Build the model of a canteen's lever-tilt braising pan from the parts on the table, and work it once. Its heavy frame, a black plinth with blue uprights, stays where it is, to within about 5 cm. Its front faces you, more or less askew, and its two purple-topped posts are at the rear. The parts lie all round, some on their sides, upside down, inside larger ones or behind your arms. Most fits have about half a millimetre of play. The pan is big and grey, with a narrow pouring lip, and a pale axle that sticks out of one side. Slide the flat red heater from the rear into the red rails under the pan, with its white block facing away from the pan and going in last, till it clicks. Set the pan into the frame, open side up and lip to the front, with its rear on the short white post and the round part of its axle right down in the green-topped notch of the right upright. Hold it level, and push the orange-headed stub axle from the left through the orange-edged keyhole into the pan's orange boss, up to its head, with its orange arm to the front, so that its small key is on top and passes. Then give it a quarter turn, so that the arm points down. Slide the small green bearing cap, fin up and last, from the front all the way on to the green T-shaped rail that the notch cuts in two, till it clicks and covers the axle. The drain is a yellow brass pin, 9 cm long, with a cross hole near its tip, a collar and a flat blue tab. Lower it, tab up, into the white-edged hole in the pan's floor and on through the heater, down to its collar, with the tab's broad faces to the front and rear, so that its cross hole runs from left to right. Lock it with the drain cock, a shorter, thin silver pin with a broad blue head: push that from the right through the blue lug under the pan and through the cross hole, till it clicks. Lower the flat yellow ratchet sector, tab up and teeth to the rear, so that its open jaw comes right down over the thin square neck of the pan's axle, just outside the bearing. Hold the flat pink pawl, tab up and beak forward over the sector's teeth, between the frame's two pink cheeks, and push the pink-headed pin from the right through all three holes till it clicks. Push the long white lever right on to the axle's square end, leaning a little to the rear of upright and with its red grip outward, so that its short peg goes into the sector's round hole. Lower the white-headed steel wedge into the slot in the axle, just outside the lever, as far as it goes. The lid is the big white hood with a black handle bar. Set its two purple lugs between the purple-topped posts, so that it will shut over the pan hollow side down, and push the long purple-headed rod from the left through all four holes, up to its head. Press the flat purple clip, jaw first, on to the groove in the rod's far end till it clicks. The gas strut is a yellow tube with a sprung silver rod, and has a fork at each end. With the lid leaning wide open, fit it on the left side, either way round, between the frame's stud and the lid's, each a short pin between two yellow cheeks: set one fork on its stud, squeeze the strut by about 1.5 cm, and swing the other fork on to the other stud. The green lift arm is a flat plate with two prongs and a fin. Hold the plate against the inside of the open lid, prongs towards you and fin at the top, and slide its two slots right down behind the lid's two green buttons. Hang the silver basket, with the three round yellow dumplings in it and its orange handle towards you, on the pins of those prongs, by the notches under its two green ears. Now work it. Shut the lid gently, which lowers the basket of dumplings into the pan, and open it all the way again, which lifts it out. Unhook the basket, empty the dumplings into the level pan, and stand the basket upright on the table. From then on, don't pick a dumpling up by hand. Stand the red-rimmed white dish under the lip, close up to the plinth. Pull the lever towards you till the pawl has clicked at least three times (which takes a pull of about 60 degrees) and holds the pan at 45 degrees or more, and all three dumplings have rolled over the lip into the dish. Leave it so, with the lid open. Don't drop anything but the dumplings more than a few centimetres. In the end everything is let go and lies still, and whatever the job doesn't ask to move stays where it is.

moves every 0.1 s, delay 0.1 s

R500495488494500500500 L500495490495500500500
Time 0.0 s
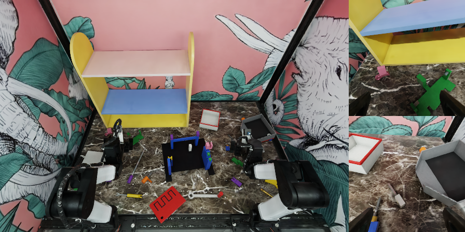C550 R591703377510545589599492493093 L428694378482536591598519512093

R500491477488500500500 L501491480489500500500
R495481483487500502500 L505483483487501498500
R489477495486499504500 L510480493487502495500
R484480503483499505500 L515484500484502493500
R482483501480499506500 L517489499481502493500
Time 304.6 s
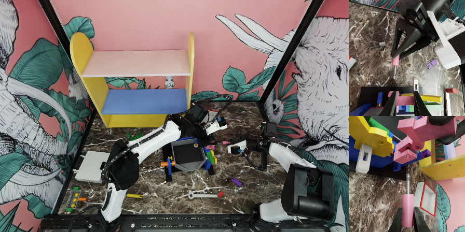C550 R566687364426553542488429570015 L548672357572569505518488402022

hold
L500499499
L502497498502501501490
L501498498
L501498498
L500498499
L501497499
L500497499
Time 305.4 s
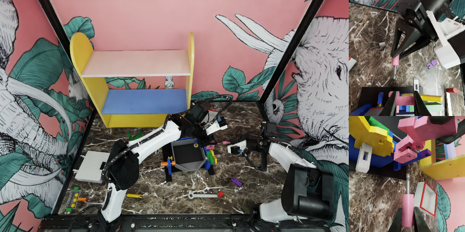C550 R566687364426553542488429570015 L548672357572569505517488402022

L500498500
L500497500
L500498500
L500497500
L501498500
L501498500
L502498499
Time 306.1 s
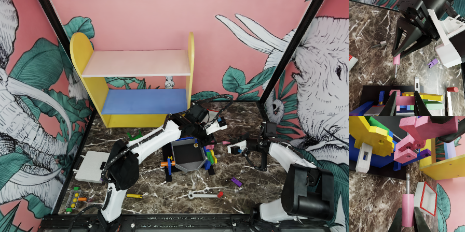C550 R566687364426553542488429570015 L547672357571570506518489402022

L502498499
L502498500
L501498500
L501498501
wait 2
L501502501499499499490
L502505501499498498490
L502505501
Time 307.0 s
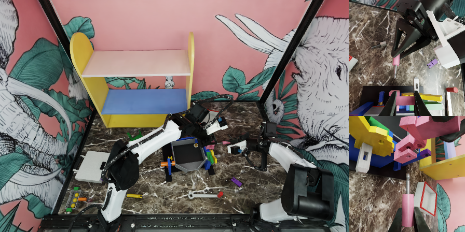C550 R566687364426553542488429570015 L548672357571570506518490402022

L502506500
L503505500499499498490
L506504501500499496490
L505502501501500491490
L503500502502500486490
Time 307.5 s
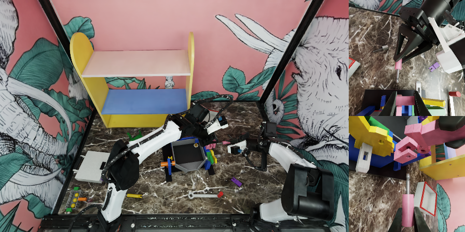C550 R566687364426553542488429570015 L550672358574567508518491402022

L497498499501500485490
L492498497500499487490
L490499497498499491490
L490501497497499494490
L489504496497499495490
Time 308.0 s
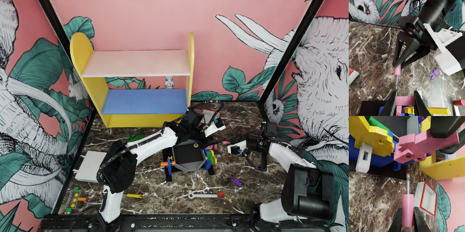C550 R566687364426553542488429570015 L551672358583555509515492402022

L488506496497498496490
L486504496497498496490
L484499498498497495490
L484496499498497497490
L485496499497497498490
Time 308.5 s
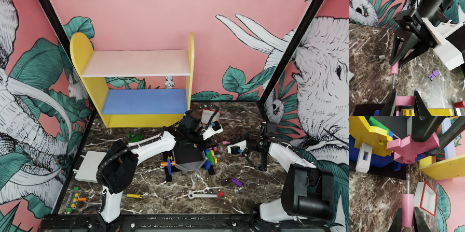C550 R566687364426553542488429570015 L550676356587549508514491401022

L486496499496497500490
L486496499497497500490
L486496499497497501490
L486496499497498501490
L486497499497498501490
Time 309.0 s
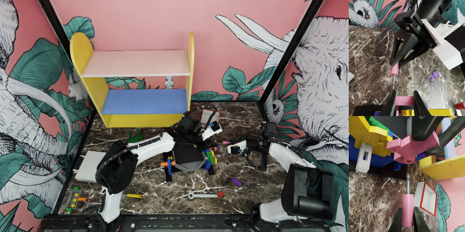C550 R566687364426553542488429570015 L550676356587548508514491401022

L487497499497498502490
L487497500497498502490
L488498500496498502490
L488499501496498503490
L488499501497497503490
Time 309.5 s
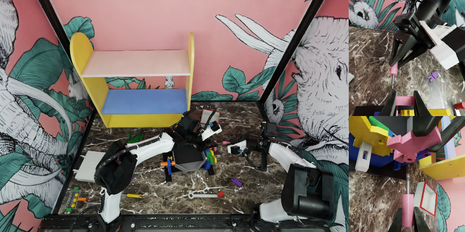C550 R566687364426553542488429570015 L550675356588547508514491401022

L488499501497497503490
L488499501497498503490
L488499501497498503490
L488499501497498503490
L488499501497498503490
L488499501497498503490
L490496500497498502490
L493493498498499502490
L495490498
L497487498499500501490
L499483498
L500481498500500500490
L500482499
L500485499
L500485499
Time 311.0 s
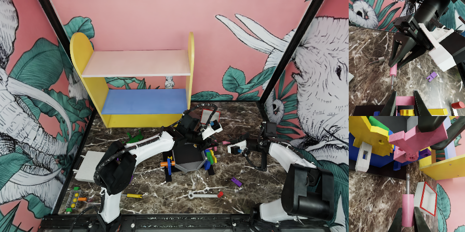C550 R566687364426553542488429570015 L550674356587548507514490401022

L500485499
L500486499
L500486499
L500487499
L500490500
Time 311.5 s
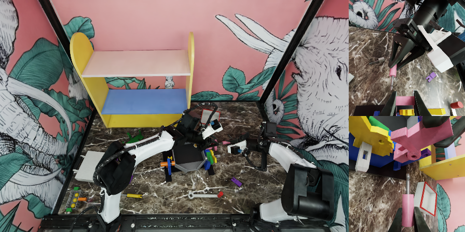C550 R566687364426553542488429570015 L550672355587548507514489401022

L501494501
L504499503
L504503503
L503503503
L503503502
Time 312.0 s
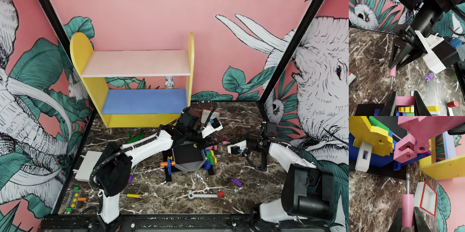C550 R566687364426553542488429570015 L549669355587548507514490402022

L503503502
L503503502
L503504501
L502505501
L502506500
L501506500
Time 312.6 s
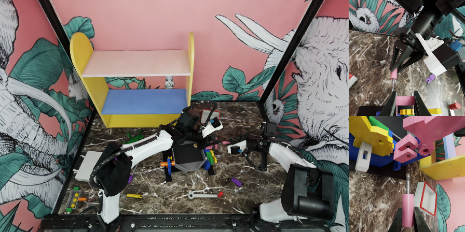C550 R566687364426553542488429570015 L550669356588547508514491401022

L501504500
hold
hold
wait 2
L496505498498500505490
L493509497497500509490
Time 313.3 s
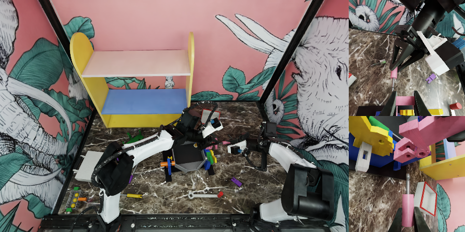C550 R566687364426553542488429570015 L550670356588547508514490401022

L491513496496500513490
L491514496496500511490
L490515496495500513490
L490514496495500514490
L492509497496500514490
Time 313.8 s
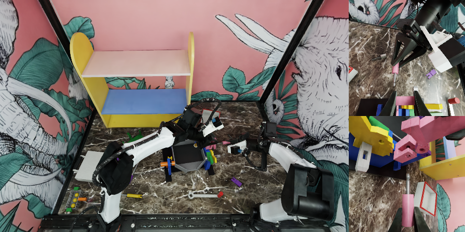C550 R566687364426553542488429570015 L549670357583555508516489402022

L493506497496500514490
L494506496496501514490
L496507496496501514490
L494511493496501512490
L493513491496501509490
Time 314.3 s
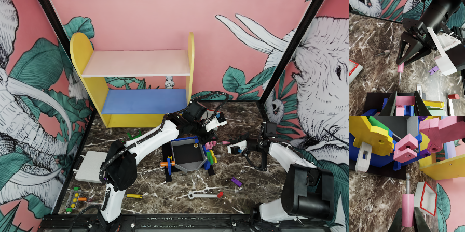C550 R566687364426553542488429570015 L549668360576565508519490402022

L492514490497501507490
L494511492497501505490
L496509492498502504490
L496509492498502504490
L497507493498502503490
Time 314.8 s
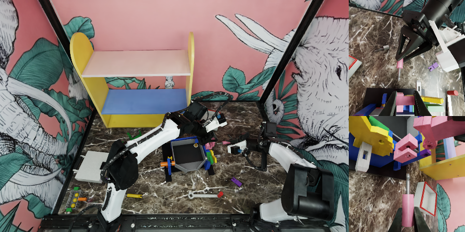C550 R566687364426553542488429570015 L548669358573568507519489402022

L498506495
L498504497
L499503499
L499502499
L500502499
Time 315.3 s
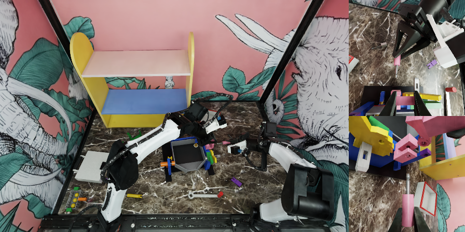C550 R566687364426553542488429570015 L547671357572569505518489402022

L500502500
L500502500
hold
L500502500
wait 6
L500501499
L501502498501499500490
L501501498
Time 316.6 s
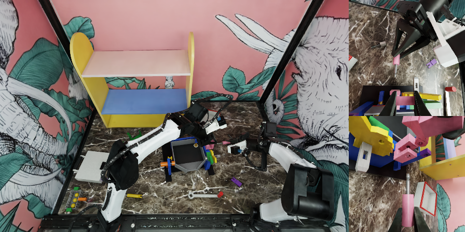C550 R566687364426553542488429570015 L547672357571570504518487402022

L502497500
L500497499
L499497499
L499497499
L499497499
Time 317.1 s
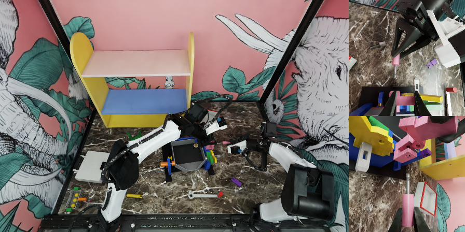C550 R566687364426553542488429570015 L548672357572569505518488402022

L499497499
L498497499
L498497499
L498497499
L498497499
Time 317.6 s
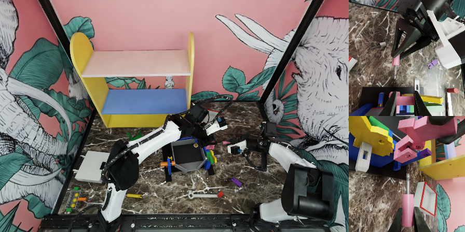C550 R566687364426553542488429570015 L548673357572569506518489402022

L498497499
L498497499
L498497500
L499497500
L499497500
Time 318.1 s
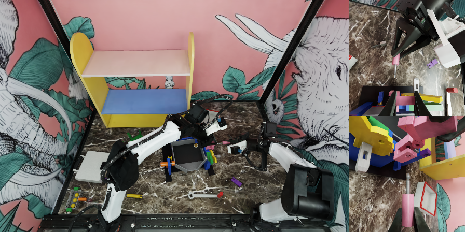C550 R566687364426553542488429570015 L548672356572570506519489402022

L500497501
L500498501
L501498501
L501498501
L500497502
L499496504500500498490
L500496503
L501496501
L501496501
L501496501
L501496501
L501496501
L501496501
L501496501
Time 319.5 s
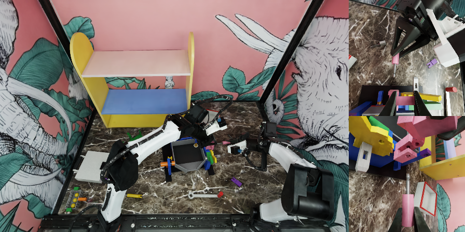C550 R566687364426553542488429570015 L547672356571570505519488402022

L501496501
L502497501
L502497501
L502497501
L502497501
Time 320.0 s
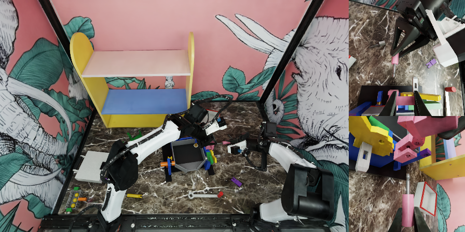C550 R566687364426553542488429570015 L547672356572569505518488402022

L502497502
L502497502502499499490
L502497502
L501497502
L501498501
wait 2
L499502501
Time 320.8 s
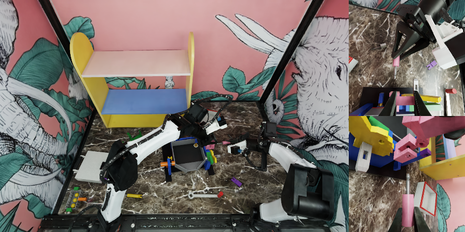C550 R566687364426553542488429570015 L548671357573568506518489402022

L499502501
L499502500
hold
hold
hold
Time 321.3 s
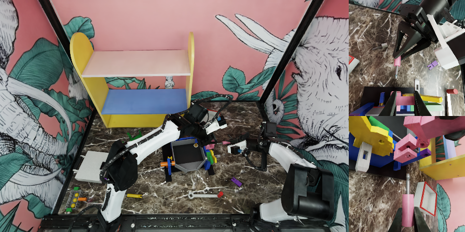C550 R566687364426553542488429570015 L548671357573568507519489402022

hold
L499502499
L500504498500501501490
L501506496500502502490
L501508496
L501510497500502502490
L501510496500502502490
L502508497
L505506499501502499490
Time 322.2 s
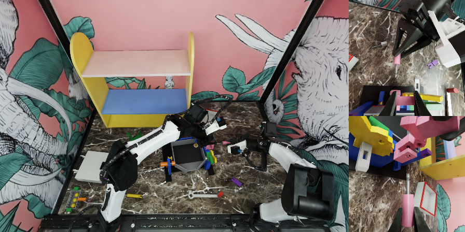C550 R566687364426553542488429570015 L547672357572569507519489403022

L509504500502502497490
L508501501503503491490
L507496502504503486490
L501498499503503486490
L500496498502502486490
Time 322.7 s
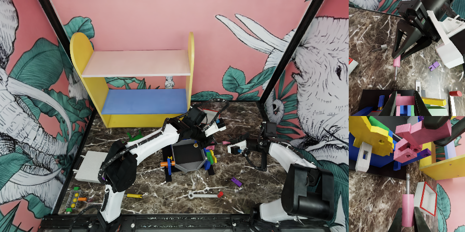C550 R566687364426553542488429570015 L548674357576564508518491402022

L501496499501502489490
L501498500500502491490
L499499501500501493490
L498501500500501493490
L497502499500501493490
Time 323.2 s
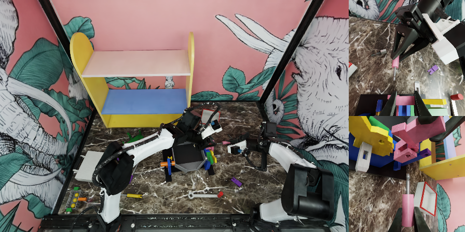C550 R566687364426553542488429570015 L547675356583555508516491402022

L496503499499501493490
L497502500499501495490
L498502500498501498490
L498503501
L498503500
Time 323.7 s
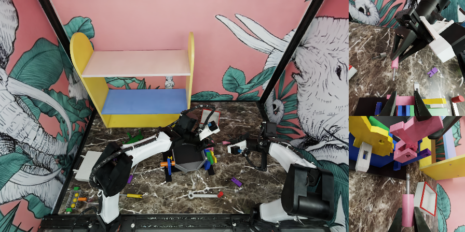C550 R566687364426553542488429570015 L546675355586551509515491402022

L498503500
L498503500
L498503500
L498503501
L499503501
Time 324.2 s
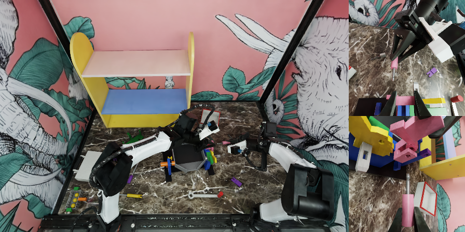C550 R566687364426553542488429570015 L546674355586550508514490401022

L499504501
L499504501
L499504501
L499504501
L499507502
L500509503500501503490
L500509503500501503490
L500509503500501503490
L500509503
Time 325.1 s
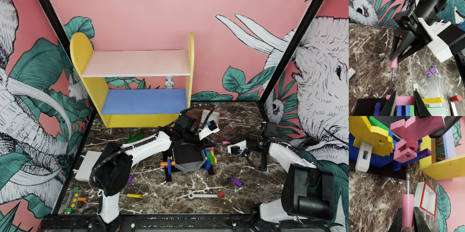C550 R566687364426553542488429570015 L546674355586550507513490401022

L500509503
L500509503
L500509503
L500509503
L500508502
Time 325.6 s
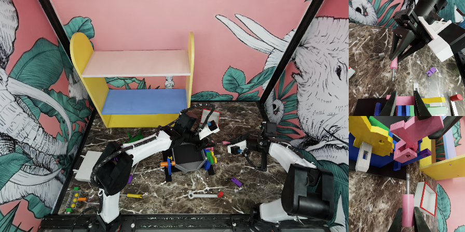C550 R566687364426553542488429570015 L546675356586551506513490401022

L500505501
L500503501
L500503501
L500503501
L500503500
L500503500
L500502500
L500502500
L500502500
L500502500
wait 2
L499501500500502501490
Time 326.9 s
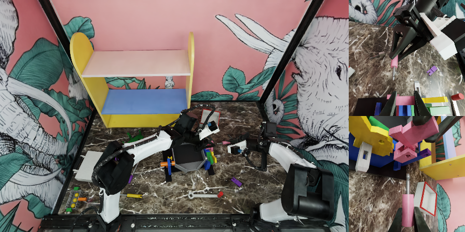C550 R566687364426553542488429570015 L546676356586551506513490401022

L498501501500505501490
L500500502501501500490
L501499503503497500490
L501500501502495499490
L501501499501494499490
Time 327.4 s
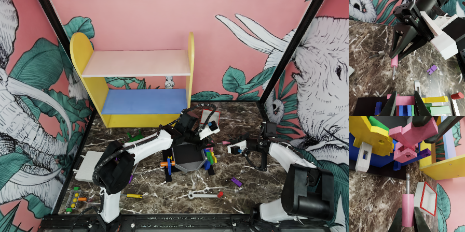C550 R566687364426553542488429570015 L546676356585553506513490401021

L500500499500495499490
L499496499498497498490
L498495499498500497490
L498495499499502497490
L499495497500502498490
L500496497500502499490
L499496498
L499495499
L499495499
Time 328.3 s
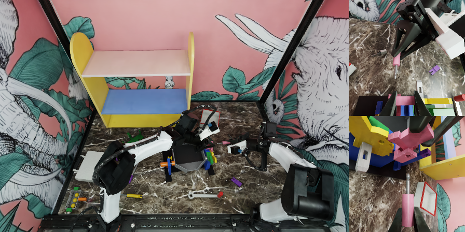C550 R566687364426553542488429570015 L546678357584553508516491402021

L499495499
L499495499
L499495499
L499496499
L499496499
L499496499
L499496499
L499496499
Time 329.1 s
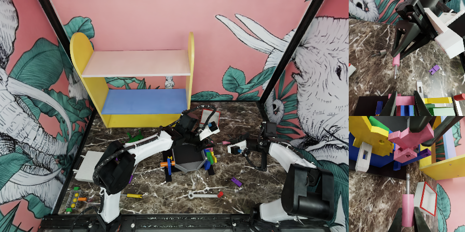C550 R566687364426553542488429570015 L546677357584553507514491401021

L499496499
L499496499
L499496499
L499497499
L499497499
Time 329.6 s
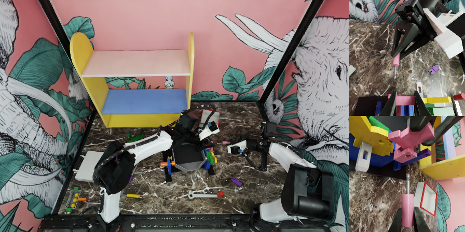C550 R566687364426553542488429570015 L546677356585553507514490401022

L499497500
L499497499
L499497499
L499498500
L499498500
L499498499
L500498499
L500497500
R496500500 L499498500
R493500499 L500498500
R492500499 L500497500
R490500499 L500497500
R491500500 L500498500
R491500500 L500497500
R495500501 L500497500
